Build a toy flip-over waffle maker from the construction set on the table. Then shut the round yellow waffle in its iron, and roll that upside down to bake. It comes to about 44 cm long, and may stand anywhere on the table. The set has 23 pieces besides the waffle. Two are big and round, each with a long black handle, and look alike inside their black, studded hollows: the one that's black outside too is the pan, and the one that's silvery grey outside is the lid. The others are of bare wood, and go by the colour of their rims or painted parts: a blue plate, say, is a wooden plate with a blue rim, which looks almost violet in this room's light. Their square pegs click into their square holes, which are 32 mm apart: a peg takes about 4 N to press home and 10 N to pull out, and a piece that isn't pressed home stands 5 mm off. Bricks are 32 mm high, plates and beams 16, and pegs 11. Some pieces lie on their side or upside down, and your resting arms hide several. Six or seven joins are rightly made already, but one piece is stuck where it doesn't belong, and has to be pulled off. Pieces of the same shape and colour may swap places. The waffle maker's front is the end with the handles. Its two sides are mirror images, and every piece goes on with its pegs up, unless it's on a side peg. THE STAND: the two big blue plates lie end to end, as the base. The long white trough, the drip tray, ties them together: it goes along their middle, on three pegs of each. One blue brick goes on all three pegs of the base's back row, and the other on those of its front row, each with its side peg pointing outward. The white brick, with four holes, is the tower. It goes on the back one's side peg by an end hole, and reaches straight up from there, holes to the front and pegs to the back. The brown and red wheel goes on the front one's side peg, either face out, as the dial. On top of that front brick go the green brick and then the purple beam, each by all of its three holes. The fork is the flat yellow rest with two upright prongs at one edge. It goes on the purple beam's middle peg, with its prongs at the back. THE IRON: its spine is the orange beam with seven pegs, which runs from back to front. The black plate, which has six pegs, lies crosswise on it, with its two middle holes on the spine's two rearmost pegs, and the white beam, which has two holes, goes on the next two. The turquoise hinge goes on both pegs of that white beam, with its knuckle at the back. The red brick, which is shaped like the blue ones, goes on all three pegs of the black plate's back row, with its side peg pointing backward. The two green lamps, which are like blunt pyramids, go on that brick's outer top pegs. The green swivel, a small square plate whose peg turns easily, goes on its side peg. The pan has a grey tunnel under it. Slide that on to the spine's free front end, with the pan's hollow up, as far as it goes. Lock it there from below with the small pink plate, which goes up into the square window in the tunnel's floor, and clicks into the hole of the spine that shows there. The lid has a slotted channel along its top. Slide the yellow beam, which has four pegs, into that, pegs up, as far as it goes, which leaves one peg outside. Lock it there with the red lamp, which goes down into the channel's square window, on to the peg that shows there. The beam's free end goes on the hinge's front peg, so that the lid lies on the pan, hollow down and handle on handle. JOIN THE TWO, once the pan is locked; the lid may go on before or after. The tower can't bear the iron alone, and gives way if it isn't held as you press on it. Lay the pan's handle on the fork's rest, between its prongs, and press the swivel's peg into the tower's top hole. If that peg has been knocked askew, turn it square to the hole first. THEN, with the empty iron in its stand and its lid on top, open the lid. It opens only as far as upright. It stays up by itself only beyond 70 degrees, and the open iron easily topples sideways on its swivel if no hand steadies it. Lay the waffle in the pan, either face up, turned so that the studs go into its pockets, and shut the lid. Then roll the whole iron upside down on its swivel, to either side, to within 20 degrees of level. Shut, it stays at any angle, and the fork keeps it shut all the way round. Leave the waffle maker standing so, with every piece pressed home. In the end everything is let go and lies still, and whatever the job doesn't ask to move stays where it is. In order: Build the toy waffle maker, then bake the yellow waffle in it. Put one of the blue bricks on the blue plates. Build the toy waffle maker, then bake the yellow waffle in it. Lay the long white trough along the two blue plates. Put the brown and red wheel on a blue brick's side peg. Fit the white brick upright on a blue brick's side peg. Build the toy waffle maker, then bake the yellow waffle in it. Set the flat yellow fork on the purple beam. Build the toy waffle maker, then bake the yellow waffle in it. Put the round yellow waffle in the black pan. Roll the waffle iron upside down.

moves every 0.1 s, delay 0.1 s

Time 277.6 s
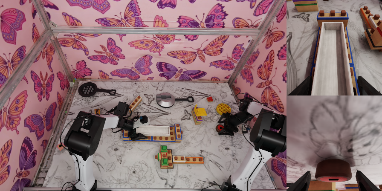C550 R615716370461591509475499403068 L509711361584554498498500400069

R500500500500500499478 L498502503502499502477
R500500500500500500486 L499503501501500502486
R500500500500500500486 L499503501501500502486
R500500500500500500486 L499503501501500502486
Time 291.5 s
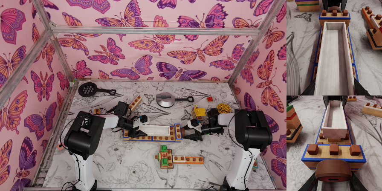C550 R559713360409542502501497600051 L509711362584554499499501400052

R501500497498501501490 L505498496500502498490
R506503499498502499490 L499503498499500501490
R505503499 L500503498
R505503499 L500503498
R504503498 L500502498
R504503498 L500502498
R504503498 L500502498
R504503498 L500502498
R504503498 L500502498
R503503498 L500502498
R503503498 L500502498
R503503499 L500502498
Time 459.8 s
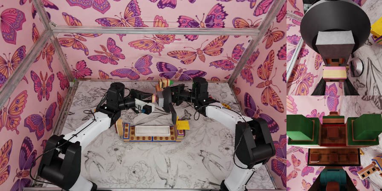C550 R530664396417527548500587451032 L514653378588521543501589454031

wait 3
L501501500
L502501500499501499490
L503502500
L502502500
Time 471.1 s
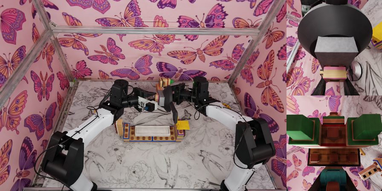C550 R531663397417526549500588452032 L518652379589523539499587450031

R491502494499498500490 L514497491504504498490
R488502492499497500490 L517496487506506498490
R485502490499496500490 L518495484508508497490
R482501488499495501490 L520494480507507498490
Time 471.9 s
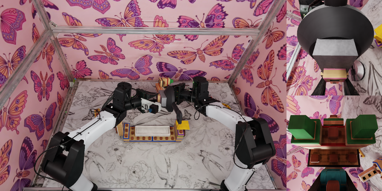C550 R531664397418527550500588453032 L521653379587522545502589454031

R476499484498493502490 L517495477497518491490
R477498484498493503490 L517493479498521493490
R477497484499492503490 L517491479499523496490
R476495484499491504490 L519486476502517501490
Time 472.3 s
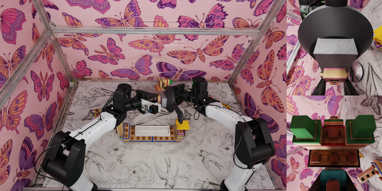C550 R531665398419529551501588452032 L521654379588521543503587451031

R475494483500490504490 L520482473505511506490
R475494482501490504490 L520483472506510506490
R475493482501490504490 L520484472505509504490
R475494483501490503490 L518487474505512498490
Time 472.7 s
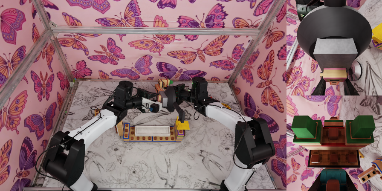C550 R531665398419529551500587451032 L521653379586526543499587450031

R476494483501491503490 L516490476505515492490
R476495484501491503490 L516490476505515492490
R477494484501491503490 L517489475505514493490
R484495488501493503490 L508491484504509496490
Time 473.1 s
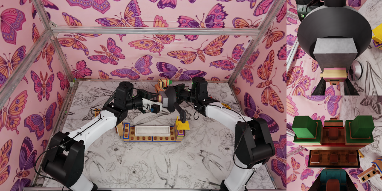C550 R531665397419529551501587451032 L521653378586525544500587451031

R492496492500495503490 L499493493503504498490
R499496496500497503490 L491495499503500499490
R505496499500498503490 L484497506503497500490
R506497499500499503490 L483497507503496501490
R507497500 L483497507503496501490
R507497499 L484497506503496501490
R507497499 L484497506503496501490
R506497499500499503490 L484498506502496501490
R506497499499499503490 L484497506503496501490
R506497499500499503490 L484497506503496501490
R506497499500499503490 L484497506503496501490
R506497499499499503490 L484498506502496501490
R506497499499499503490 L484497506503496501490
R507497499 L485498506502496501490
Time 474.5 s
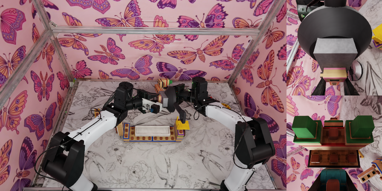C550 R531665398419529551501587451032 L521653378586524544500587451031

R506497499 L485498506502496501490
R506497499500499503490 L485497506502496501490
R506497499500499503490 L485498506502496501490
R507497499 L485498506502496501490
R507497499 L485497506502496501490
R506497499 L485498506502496501490
R506497499499499503490 L485498506502496501490
R506497499499499503490 L485498506502496501490
R507497499 L485498506502496501490
R506497499 L485498506502496501490
R507497499 L487497505502496501490
R507497500 L489497506502495501490
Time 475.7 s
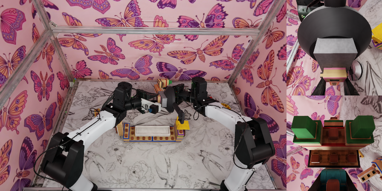C550 R530665397419529550501588452032 L520653378587524543500587451031

R509498500 L491498507502496501490
R509498500 L492498507501496501490
R510498501 L493498507501496501490
R510498501 L493498507501496501490
R499497494499496503490 L503498498501497501490
R489495488500493503490 L513497489500498501490
R484494486500492504490 L518497485502501501490
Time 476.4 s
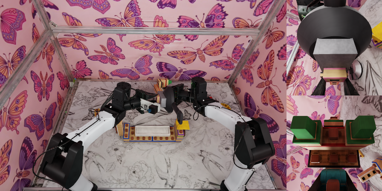C550 R529665397418528550501588452032 L519653378586524544500588452031

R482493484500491504490 L522496482504505500490
R480493482500490504490 L525495481504505500490
R477493480500489504490 L530493477503506500490
R475493478500488504490 L532494474501506497490
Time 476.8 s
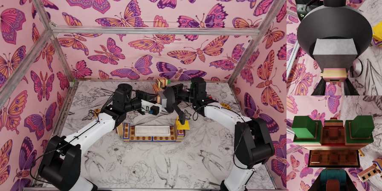C550 R528664396418528549501588453032 L520653377584525548501588453031

R474493477499488504490 L534496472498507494490
R474494478499489504490 L531498475496513492490
R476494479499489504490 L528500479495518491490
R476494480499490504490 L528499481495521493490
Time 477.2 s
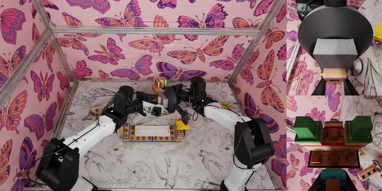C550 R528664396417527548502588453032 L520652376582525552503588453031

R477494480499490504490 L528497482496522496490
R477493480499489504490 L531493480499516501490
R477492479500488504490 L534488477502511506490
R477492478501488504490 L534489476503510505490
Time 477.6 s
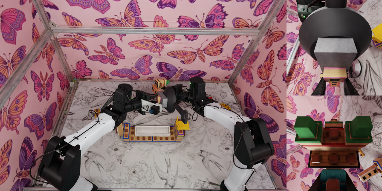C550 R528664396418528549501587452032 L520652377584526548501587451031

R477491478501487504490 L534489476503509503490
R476492478501487504490 L531493477503513497490
R477492479501488504490 L529496478502515493490
R477492479501488503490 L529496478502515493490
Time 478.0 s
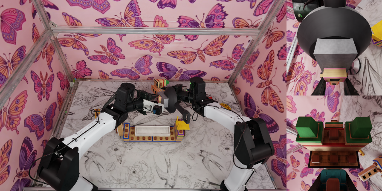C550 R528664396417528549501587451032 L520652376581530550499587451031

R477492479501488503490 L530495477502515494490
R489494487501492503490 L517498489502507497490
R501497495500496502490 L505501500501500499490
R510499501500499501490 L494503507501495501490
